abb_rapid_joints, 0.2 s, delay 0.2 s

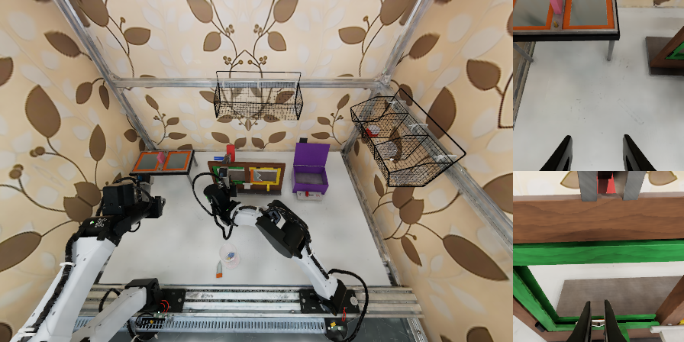R joints 53 134 90 26 55 15, 458 80 119, 98 -5 -18, -5 -100 0, 11. L joints 3 55 50 -41 2 2, 288 318 199, 71 0 -71, 0 -100 0, 45. Camera -55 -54 801, 63 0 -78, 0 -100 0
T_ROB_R: MoveAbsJ [53.4,134.4,89.8,26.1,55.2,15.1], vmax, fine, tool0;
T_ROB_R: g_MoveTo 10.6;
T_ROB_L: MoveAbsJ [3.2,54.9,50.2,-40.8,2.2,1.7], vmax, fine, tool0;
T_ROB_L: g_MoveTo 44.9;

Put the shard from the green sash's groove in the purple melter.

T_ROB_R: MoveAbsJ [56.4,130.4,84.9,25.8,57.6,16.9], vmax, fine, tool0;
T_ROB_R: g_MoveTo 6.7;
T_ROB_L: g_MoveTo 46.0;
